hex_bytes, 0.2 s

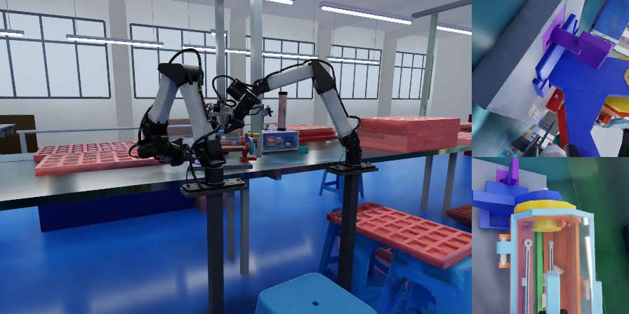R -44 123 1305, -57 75 33, -13 -48 87, 8. L -182 223 1208, 61 35 71, -8 -86 50, 18. Camera 288, 0 18 98, 100 0 0

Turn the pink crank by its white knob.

8008008007F37FE7FAFFF800800800800800800DCF
